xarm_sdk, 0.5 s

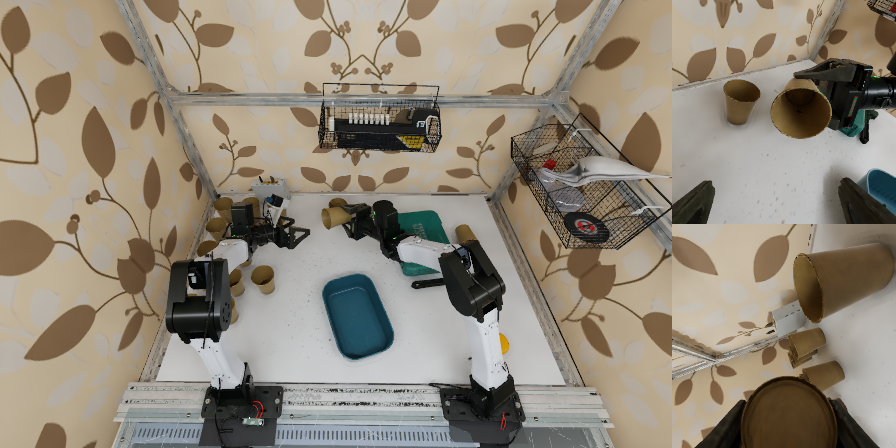R 521 45 143, 67 69 -27, -39 1 -92, 56. L 454 189 161, 51 -80 -33, -72 -60 35, 94. Camera -118 63 883, 63 1 -78, 1 -100 0
right.set_servo_cartesian([520.6, 45.2, 143.2, -106.4, 16.0, -48.4])
right.set_gripper_position(509)
left.set_servo_cartesian([454.2, 189.2, 160.8, 133.6, -61.3, -7.4])
left.set_gripper_position(846)

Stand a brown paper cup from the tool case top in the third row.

right.set_servo_cartesian([508.8, 76.5, 139.7, -105.9, 22.2, -45.8])
right.set_gripper_position(417)
left.set_servo_cartesian([453.8, 173.3, 168.7, 131.7, -62.3, -9.2])
left.set_gripper_position(850)
